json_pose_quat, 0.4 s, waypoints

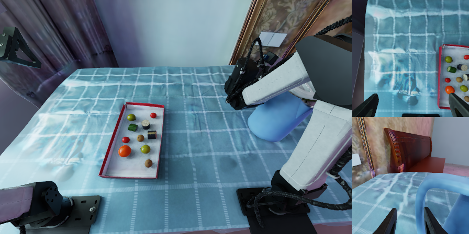R 392 -410 159, 25 -97 0, -97 -25 4, 38. L 271 352 301, 45 0 -89, 0 -100 -1, 94. Camera -17 -5 462, 60 -4 -80, -4 -100 2
{"right": {"position": [0.392, -0.410, 0.159], "rotation": [0.442, 0.569, -0.422, 0.551], "gripper": 0.038}, "left": {"position": [0.271, 0.352, 0.301], "rotation": [0.003, -0.972, 0.001, -0.233], "gripper": 0.094}}

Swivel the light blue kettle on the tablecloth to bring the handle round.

{"right": {"position": [0.385, -0.427, 0.167], "rotation": [0.449, 0.557, -0.439, 0.543], "gripper": 0.037}}
